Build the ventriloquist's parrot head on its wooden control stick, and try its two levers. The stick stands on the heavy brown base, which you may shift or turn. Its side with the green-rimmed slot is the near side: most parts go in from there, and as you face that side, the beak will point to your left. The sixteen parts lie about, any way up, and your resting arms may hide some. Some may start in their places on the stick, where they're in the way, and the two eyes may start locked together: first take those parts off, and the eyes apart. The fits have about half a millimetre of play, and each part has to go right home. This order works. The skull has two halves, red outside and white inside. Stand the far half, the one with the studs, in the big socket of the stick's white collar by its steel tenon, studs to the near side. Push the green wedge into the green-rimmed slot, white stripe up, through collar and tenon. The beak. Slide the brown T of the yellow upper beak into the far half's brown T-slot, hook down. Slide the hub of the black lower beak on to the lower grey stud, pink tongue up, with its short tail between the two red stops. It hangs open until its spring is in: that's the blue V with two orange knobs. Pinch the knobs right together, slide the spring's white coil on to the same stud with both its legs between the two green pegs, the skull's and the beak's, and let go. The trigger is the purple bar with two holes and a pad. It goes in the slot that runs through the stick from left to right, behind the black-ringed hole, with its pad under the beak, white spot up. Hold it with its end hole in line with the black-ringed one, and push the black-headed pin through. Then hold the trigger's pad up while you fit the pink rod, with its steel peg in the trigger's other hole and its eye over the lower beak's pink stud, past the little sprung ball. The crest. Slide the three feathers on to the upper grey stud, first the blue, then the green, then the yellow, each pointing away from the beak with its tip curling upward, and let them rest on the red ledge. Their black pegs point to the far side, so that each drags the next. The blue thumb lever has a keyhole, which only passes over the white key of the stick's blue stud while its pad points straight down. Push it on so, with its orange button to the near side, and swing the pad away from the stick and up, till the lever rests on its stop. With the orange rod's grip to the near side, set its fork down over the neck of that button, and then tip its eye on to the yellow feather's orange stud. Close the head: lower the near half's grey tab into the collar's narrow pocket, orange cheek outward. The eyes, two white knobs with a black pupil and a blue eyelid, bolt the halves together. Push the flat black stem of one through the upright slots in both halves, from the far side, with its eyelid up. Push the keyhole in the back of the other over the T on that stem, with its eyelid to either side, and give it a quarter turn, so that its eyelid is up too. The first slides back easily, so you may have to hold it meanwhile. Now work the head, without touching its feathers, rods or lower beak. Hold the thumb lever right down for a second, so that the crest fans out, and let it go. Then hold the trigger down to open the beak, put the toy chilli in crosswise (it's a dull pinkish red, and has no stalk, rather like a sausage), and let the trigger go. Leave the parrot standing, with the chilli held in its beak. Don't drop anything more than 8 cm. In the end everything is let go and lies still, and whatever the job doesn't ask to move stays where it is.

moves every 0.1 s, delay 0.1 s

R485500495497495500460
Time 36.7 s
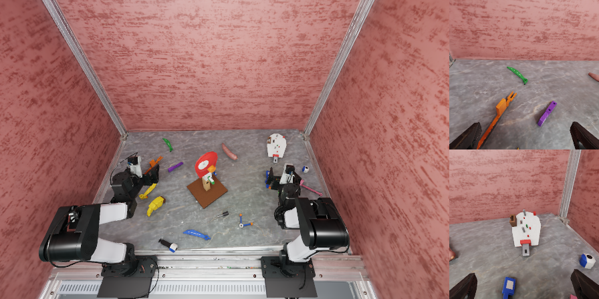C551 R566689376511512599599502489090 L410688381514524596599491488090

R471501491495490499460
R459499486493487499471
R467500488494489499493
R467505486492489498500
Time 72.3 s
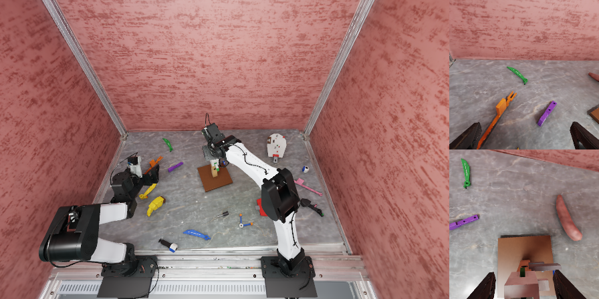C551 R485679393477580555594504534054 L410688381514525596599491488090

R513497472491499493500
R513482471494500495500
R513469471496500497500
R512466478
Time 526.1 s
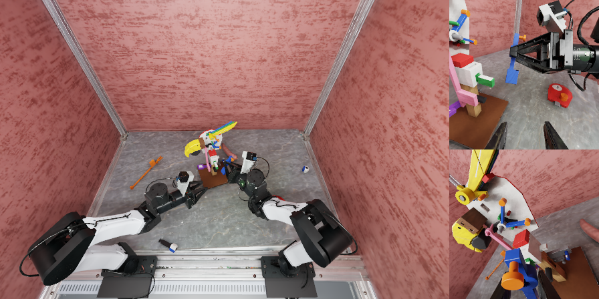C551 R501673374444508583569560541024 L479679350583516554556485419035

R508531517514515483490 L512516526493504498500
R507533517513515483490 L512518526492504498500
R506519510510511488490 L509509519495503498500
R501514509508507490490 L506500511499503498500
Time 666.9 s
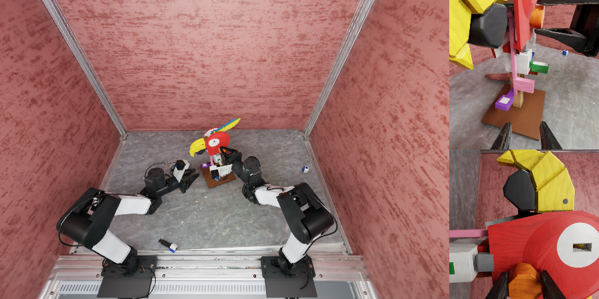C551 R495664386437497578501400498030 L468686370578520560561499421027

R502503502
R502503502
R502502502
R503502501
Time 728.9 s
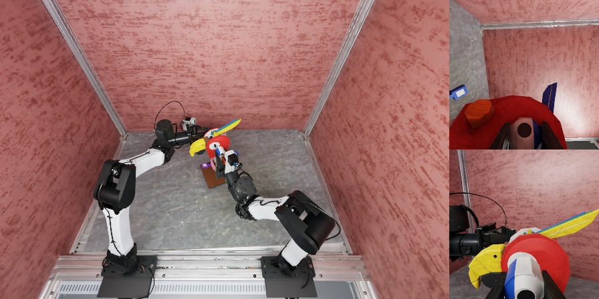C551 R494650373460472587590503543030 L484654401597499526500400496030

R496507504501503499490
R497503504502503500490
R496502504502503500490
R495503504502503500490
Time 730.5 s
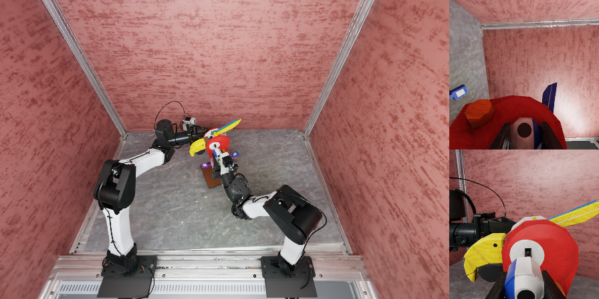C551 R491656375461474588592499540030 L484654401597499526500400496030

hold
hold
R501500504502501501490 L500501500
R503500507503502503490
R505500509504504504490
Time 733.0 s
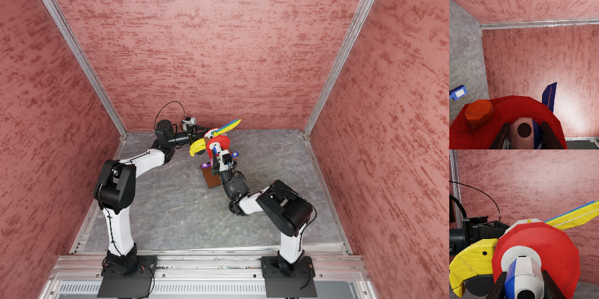C551 R491656380465469589593501537030 L484654401597499525500400495030

L500502501
L500502501
R498500499 L500502501
R496500498 L500502501
R496500499 L500502501
R498500499 L500502500
R501500501 L500502501
R502500503500501501490
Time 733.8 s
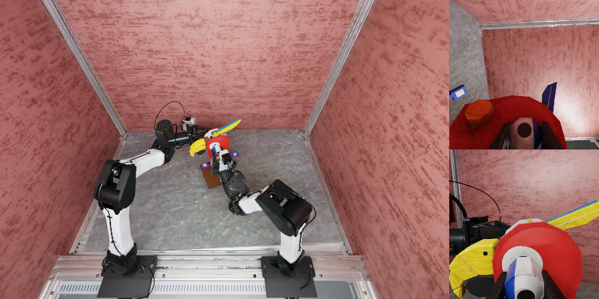C551 R490656380465469589593501537030 L484654401597498525500400495030

R502500502
R500499501
R501500500
R502501501
R501501500
R500502500
R500501500
R500500499
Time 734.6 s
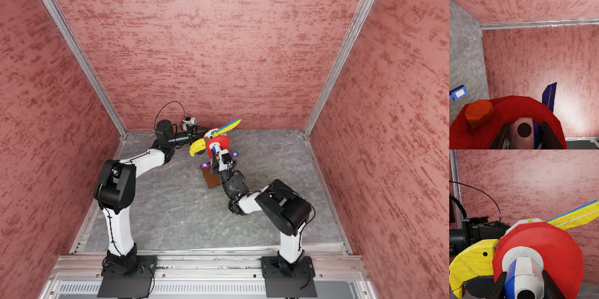C551 R490656380465469588593501537030 L484654401597498525500400495030

R500501500
hold
hold
hold
R500501501
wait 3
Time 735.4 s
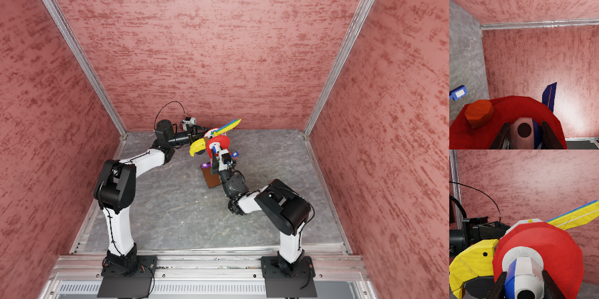C551 R490656381466469588593502537030 L484654401597498526500400495030

hold
hold
hold
hold
R500500498
R499500494
R500500496
R503499499
R502500500
R502500500
R501499500
hold
R500499499
R499500499
R500500499
R501501500
R502500500
hold
hold
R500500499
R501500500
R500501500
R500501501
hold
hold
hold
hold
hold
hold
hold
hold
hold
R499500498
R499499494
R500499496
R502499498
R502499500
hold
hold
R500498499
R501498499
R502499499
R502500499
R501501499
hold
R500500499
hold
R500499499
hold
R500500499
hold
R500500500
hold
R500501501
hold
hold
hold
hold
R500500498
R500499494
R501499496
R502499498
R503499500
hold
R501498499
R501497499
R501498499
R500499499
R500499499
R501500499
R501500499
R502500500
R502499500
R503499500
R502499499
R501499499
R501499500
R501500500
R501500501
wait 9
R500501500 L500500498
R500501499 L501500498
R500501499501500498490 L501500497
R499501500502500496490 L501500497
R499501501500500500490 L501500497
R500501501498500504490 L501500496
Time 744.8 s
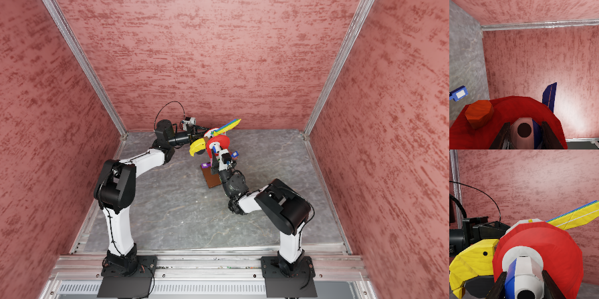C551 R490656381465469588593501537030 L484654401597499526500400495030

R499501501500501501490 L501500496
R499501502501501497490 L501500496
R499501502501501499490 L501501496
R498501502500501501490 L501500496
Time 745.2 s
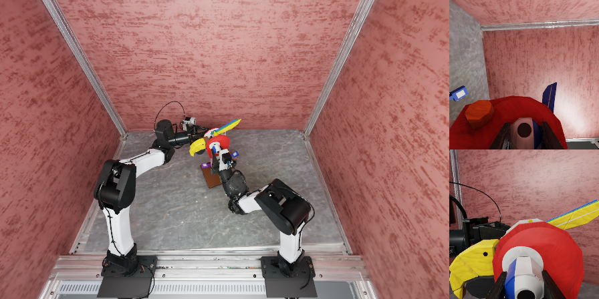C551 R490656381465469588593502538030 L484654401597499526500400495030

R498501503 L501500496
R498501503500501500490 L501501496
R499502502 L501501496
R499502501 L501500495
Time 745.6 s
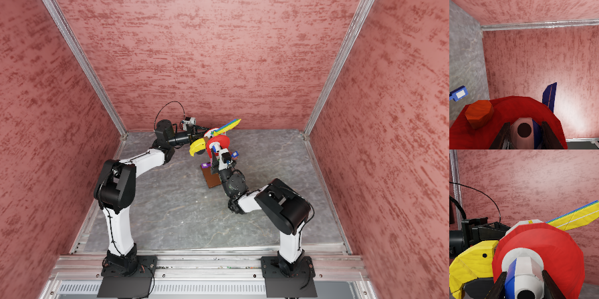C551 R490656381465469588593502537030 L484654401596499526500400495030

R499502501 L501501496
R499502501 L501501496
R499502501 L502500496
R499502501 L501501496
R499502500 L501501496
R500502500 L501500496
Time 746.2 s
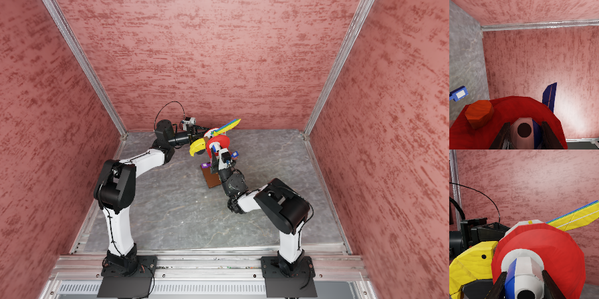C551 R490656382466468588593502537030 L484654401596499526500400495030

R500502499 L502500496
R500502499 L502501496
R500502499 L501501496
R500502499 L501501496
R500502499 L501501496
R500502499 L502501496
R500502500 L501500496
R500502500 L501501496
R500502500 L502501496
R500502500 L502501496
R501502500 L502501496
R501502500 L501501496
L502501496
R500502500 L502501496
L502501496
L501501496
L501501496
L502500496
R500502501 L502501496
R499501502500500498490 L502501496
R499501502501500497490 L501501496
R498501502500500499490 L501501496
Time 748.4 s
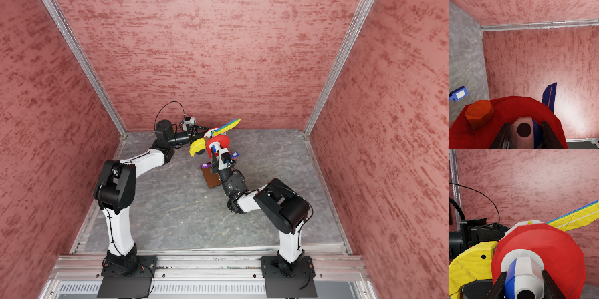C551 R490656382466468588593502537030 L484654401596498527500400495030

R498501503498499503490 L501501496
R497501504499499500490 L502501496
R497501504500500497490 L501501496
R497501505499500499490 L501501496
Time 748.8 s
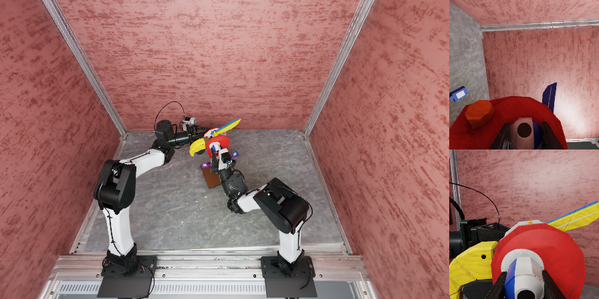C551 R490656382466467588593502537030 L484654401596498527500400495030

R497501505498499502490 L501501496
R496501506499499501490 L501501496
R496501506 L501501496
R496501506 L502501496
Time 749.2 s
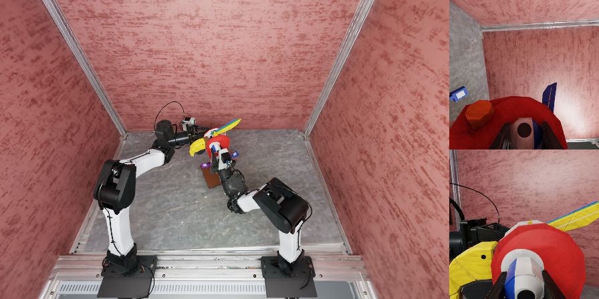C551 R490656382466467588593502536030 L484654401596498527500400495030

R496501505 L502501496
R497501505 L501501496
R497501505 L501501496
R497501505 L502500496
R497501505 L502500496
R497501504 L502501496
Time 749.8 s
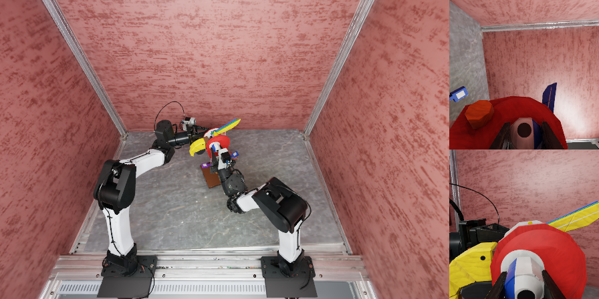C551 R490656382466467588593502536030 L484654401596498527500400495030

R497501504 L502501496
R497501504498499501490 L502501496
R497501503497499504490 L502501496
R497501504495499507490 L502501496
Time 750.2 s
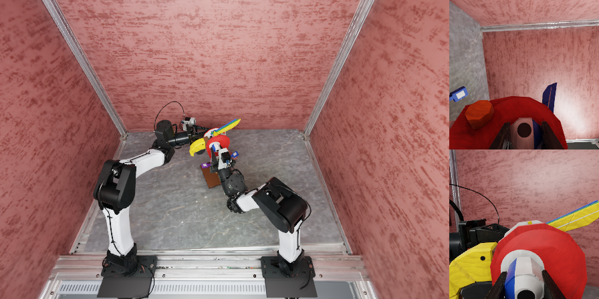C551 R490656382466467588593503537030 L484654401596498527500400495030

R497501503494499510490 L502501496
R497500503493499515490 L502501495
R500500500500500500490 L502500495
R500500500500500500490 L502501495
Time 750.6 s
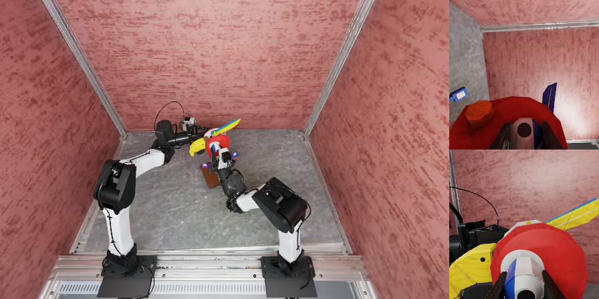C551 R489656383467467589593506536030 L484654401596499527500400495030

L502501495
R498501499 L502500495
R498501499 L502500495
R498501500500499499490 L502501494
R498501500501499497490 L502501494
R497501501501499496490 L503502493
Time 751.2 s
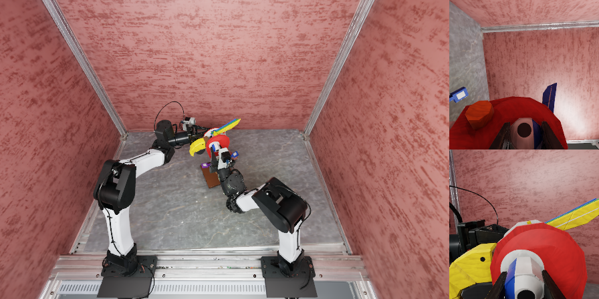C551 R489656383468467589593505536030 L484654401596499528500400495030

R497501501502499495490 L503502493
R497501502500499498490 L503501493
R497501503499499502490 L503501492
R497501504500499499490 L503502492
